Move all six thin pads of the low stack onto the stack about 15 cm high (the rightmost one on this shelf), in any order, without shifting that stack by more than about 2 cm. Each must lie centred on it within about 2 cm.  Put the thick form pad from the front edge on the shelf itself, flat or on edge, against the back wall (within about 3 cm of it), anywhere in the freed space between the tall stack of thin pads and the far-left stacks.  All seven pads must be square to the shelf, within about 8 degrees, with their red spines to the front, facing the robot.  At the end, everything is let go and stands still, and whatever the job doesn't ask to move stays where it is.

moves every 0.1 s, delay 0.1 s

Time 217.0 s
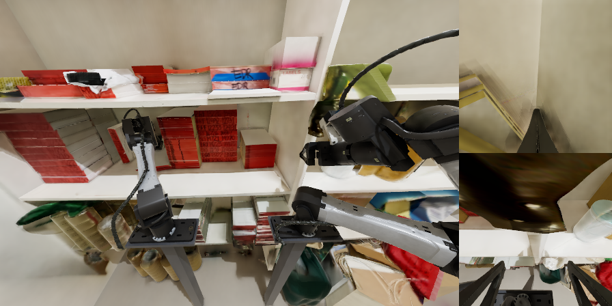C530 R569555342499555583600497503093 L377606453499585552495448585000

L530516503498503491500
L530516503498503491500
L530516503498503491500
L530516503498503491500
L530516503498503491500
L530516503497503491500
L500500500500500500500
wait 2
L504501501
L505501501
L505501501
L505501501
L505501501
L505501501
L505496502500502499500
L505492503
L511490504500504499500
L517489505501504498500
L524489505501504496500
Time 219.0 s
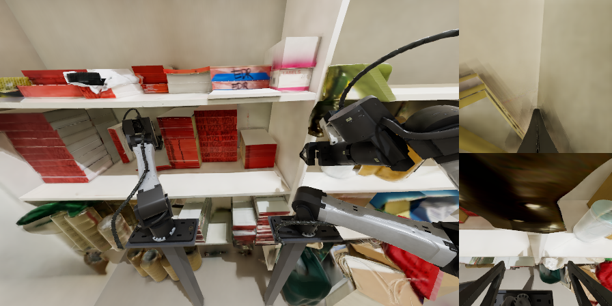C530 R569555342499555583600497503093 L377607453500586551495449586000

L529489506502503494500
L533489506502503494500
L534490507502503493500
L534491508502503492500
L529494508502503493500
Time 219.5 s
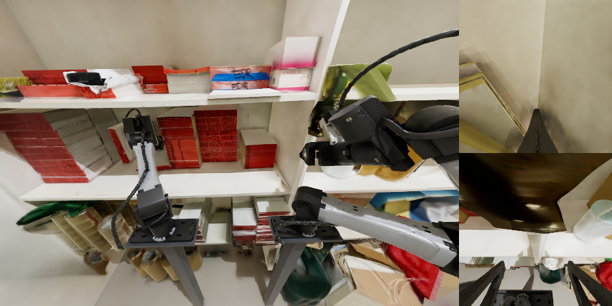C530 R569555342499555583600497503093 L380607453500586551495450586000

L525496508502503493500
L525496508502503493500
L525499508502503493500
L524502507502503494500
L524505507502503494500
L524507506501503493500
L525507506501503493500
